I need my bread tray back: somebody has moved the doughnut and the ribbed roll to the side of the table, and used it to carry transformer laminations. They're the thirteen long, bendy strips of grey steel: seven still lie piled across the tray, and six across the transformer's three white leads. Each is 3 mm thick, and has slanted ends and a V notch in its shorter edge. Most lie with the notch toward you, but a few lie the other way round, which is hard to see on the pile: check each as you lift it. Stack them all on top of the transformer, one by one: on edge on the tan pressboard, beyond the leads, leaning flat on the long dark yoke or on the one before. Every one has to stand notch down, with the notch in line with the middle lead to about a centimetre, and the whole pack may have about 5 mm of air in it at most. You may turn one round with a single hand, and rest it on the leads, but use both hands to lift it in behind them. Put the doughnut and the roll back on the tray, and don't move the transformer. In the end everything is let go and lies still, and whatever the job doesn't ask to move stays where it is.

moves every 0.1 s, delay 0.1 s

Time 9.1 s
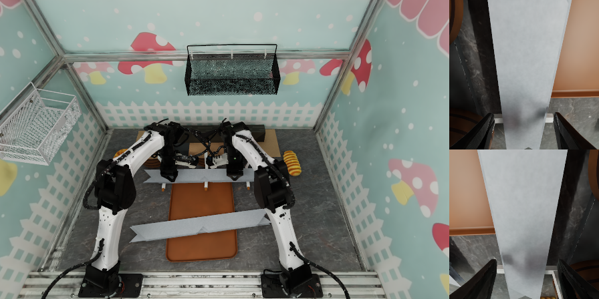C551 R517705385505600501497499600073 L453704386506600497504497400073

hold
hold
hold
hold
R498503499 L500502500
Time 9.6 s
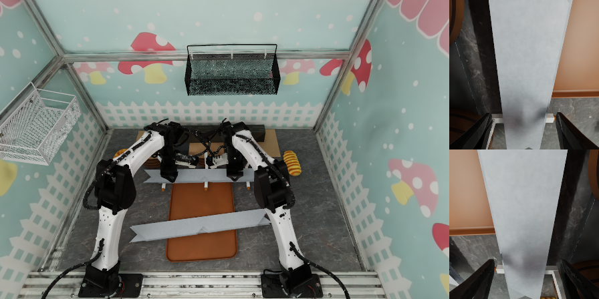C551 R517705385505600501497499600077 L453704386506600498504497400077

R499506499 L500505499
R500508499 L500508498
R500507499 L500508498
R499503500 L500504499
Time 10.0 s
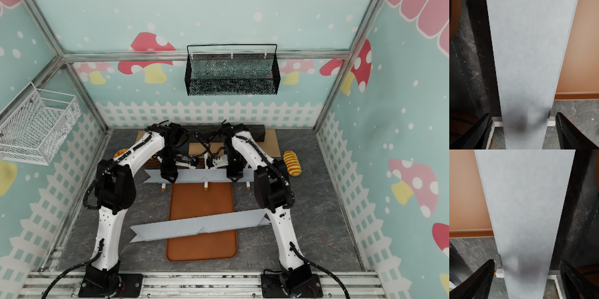C551 R517707384505600500497500600077 L453706386505600498504497400077

hold
R499498500
R499497500 L500500498
R500497500 L500500497
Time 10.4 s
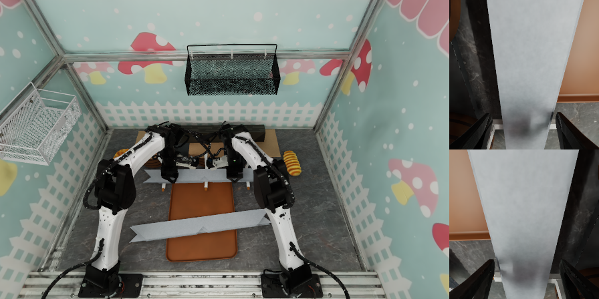C551 R517708385505600500497500600077 L453707386506600498504498400077

R500497500 L500499497
R500497500 L500498499
R500497499 L500497500
R500497500 L500496501
